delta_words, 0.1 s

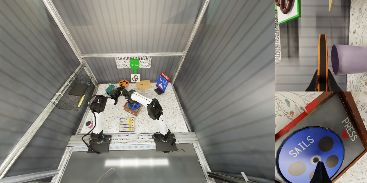R -58 785 478, 12 94 31, 89 -23 38, 0. L -207 762 696, 36 2 93, -1 100 -2, 14. Camera 901, -2 78 63, 100 2 0

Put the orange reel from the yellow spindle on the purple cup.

R right 0 L right 4 away 7 tipaway 1 ccw 1 tipright 1 close 14
